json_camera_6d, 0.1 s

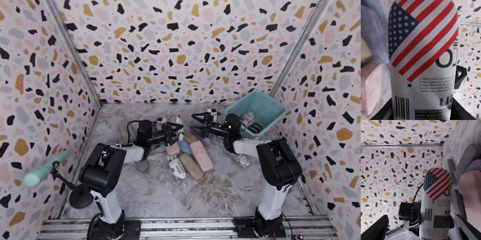R 65 11 868, -93 -28 23, -1 66 76, 88. L 0 55 868, 92 -22 33, 7 -74 -67, 62. Camera 878, 2 -64 -77
{"right": {"position": [0.065, 0.011, 0.868], "rotation": [0.363, -0.701, 0.614, -0.011, 0.655, 0.755], "gripper": 0.088}, "left": {"position": [0.000, 0.055, 0.868], "rotation": [-0.389, -0.643, 0.660, 0.070, -0.735, -0.674], "gripper": 0.062}}

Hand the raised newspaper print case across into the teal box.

{"right": {"position": [0.065, 0.011, 0.868], "rotation": [0.359, -0.707, 0.610, -0.009, 0.650, 0.760], "gripper": 0.088}, "left": {"position": [0.007, 0.042, 0.847], "rotation": [-0.346, -0.707, 0.617, 0.039, -0.668, -0.743], "gripper": 0.021}}
